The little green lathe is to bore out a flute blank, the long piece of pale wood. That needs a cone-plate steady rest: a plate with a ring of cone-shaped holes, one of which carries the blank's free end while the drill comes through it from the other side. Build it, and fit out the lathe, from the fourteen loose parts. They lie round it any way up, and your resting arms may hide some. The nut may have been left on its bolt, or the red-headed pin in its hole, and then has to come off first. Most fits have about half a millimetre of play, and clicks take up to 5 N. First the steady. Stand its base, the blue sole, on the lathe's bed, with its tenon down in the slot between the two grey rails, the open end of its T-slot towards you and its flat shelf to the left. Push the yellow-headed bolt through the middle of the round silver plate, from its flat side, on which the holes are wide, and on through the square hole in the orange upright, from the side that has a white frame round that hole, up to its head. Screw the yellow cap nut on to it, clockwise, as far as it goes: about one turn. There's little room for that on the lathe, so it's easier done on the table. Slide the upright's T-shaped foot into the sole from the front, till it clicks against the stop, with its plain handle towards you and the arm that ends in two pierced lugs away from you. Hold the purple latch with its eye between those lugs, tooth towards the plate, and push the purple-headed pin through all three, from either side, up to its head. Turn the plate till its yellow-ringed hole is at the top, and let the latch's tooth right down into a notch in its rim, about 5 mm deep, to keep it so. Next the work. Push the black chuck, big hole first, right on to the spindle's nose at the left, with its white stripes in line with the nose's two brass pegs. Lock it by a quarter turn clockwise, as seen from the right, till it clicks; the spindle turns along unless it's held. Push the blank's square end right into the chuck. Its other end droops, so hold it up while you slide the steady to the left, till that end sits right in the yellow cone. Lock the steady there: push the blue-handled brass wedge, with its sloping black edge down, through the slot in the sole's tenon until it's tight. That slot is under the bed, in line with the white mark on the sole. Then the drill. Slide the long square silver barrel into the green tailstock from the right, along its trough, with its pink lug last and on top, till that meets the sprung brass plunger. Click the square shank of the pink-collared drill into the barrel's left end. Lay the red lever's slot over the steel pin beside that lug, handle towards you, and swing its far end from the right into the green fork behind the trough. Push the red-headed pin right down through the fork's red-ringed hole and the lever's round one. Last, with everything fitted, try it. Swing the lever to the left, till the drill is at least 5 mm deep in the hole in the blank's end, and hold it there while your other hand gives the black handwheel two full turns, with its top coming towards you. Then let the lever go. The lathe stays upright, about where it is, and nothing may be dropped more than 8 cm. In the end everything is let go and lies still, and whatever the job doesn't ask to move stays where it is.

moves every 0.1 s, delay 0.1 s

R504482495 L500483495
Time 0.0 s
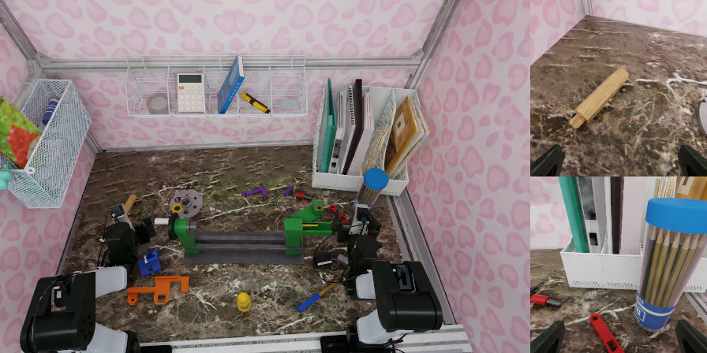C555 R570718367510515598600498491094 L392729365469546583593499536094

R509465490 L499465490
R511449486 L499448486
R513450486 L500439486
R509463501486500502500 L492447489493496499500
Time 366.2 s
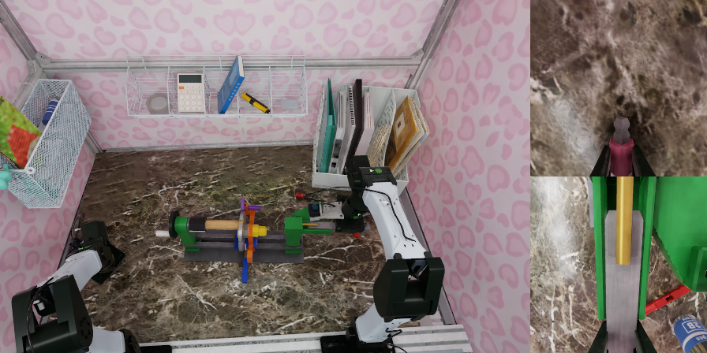C555 R554708348482598499502501600020 L376745331467593518549501587018

R500500500500500500511 L507463505500504502490
L513452514501509504490
L519449517501513506490
L512464510499509505490
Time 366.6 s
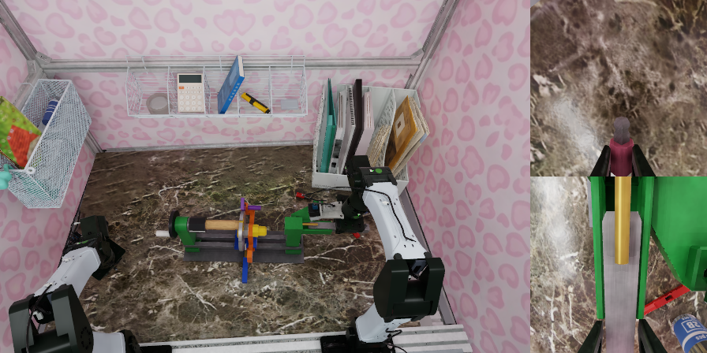C555 R554708348482598500502501600031 L379737333467592520554501584018

L513468505498510506490
L516467505497512508490
L518461509498514509490
R502488499 L525452514500517510490
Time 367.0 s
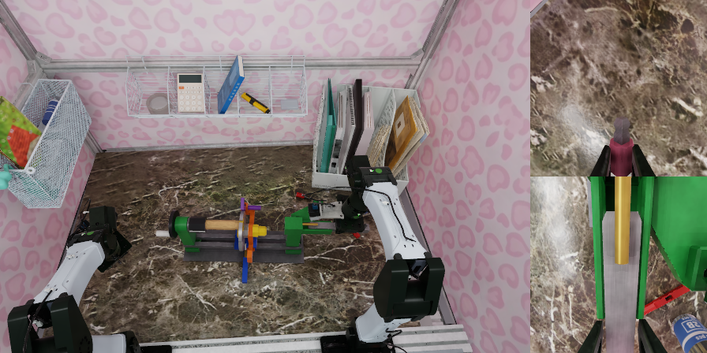C555 R554708348482598500502501600031 L385730336467592521564505577018

R505476499 L527448512500519511490
R507470507502505503500 L530450508500520512490
R508473513503510505500 L528453505500519512490
R507485512500511506500 L519462501500515510490
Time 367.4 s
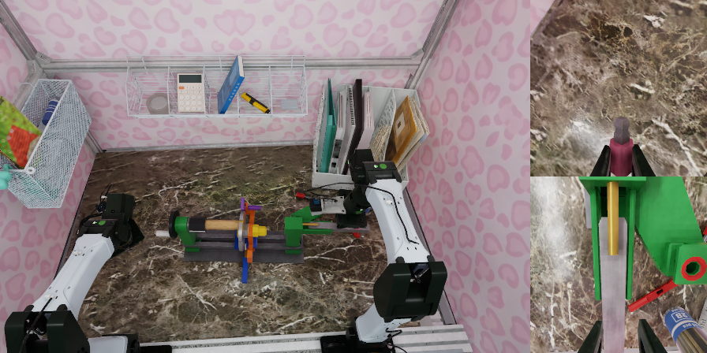C555 R554700350481598504504496600031 L397717342465589529579511561018

R505494514499514508500 L518462501500514510490
R503499518500515510500 L521460501501515510490
R502501518500515510500 L519461502502514509490
R503500522502516511490 L522461502503516509490
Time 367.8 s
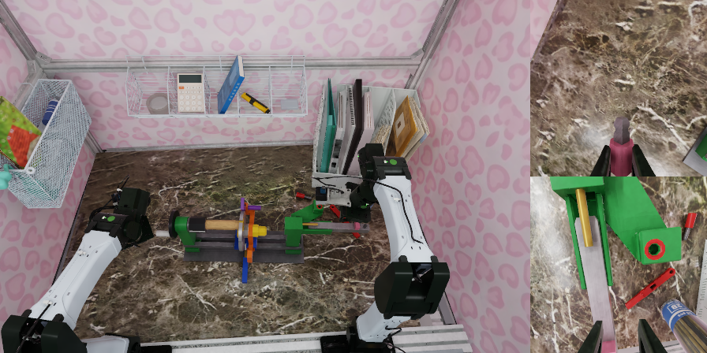C555 R556697353475597508516496599031 L405709344465587534587518546018

R503500525504517512490 L522461500503517510490
R504500523504515511494 L518464500503514509490
R505500523504515512493 L523463500504516508490
R506502522503516514493 L524464499504517509490
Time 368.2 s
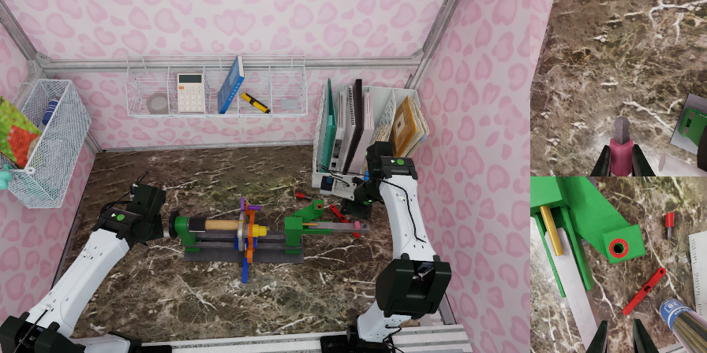C555 R557697358468593515531495595021 L415702345466585540593523530018

R505503517502514512500 L518470499504513508490
R507502516502515513494 L522470498504516508490
R509499517502516514494 L524470498505517508490
R513495515503519517493 L531470498505521509490
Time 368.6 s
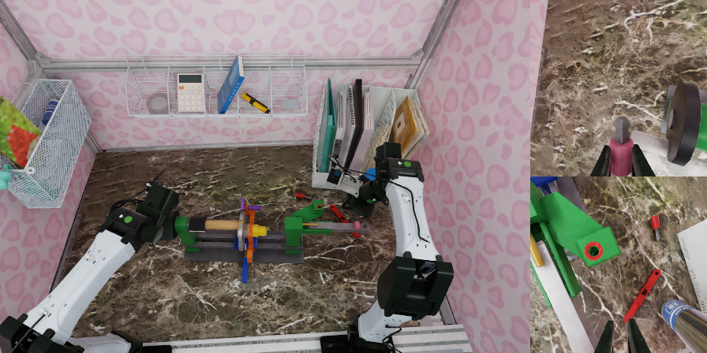C555 R558697361461589521544498590012 L423696344469583546595528513018

R517492513503520518500 L537470498506523509490
R518491507502520518492 L536474497506523509490
R519487503503520518495 L535478498506523509490
R522487496503520517500 L536481498506523509490
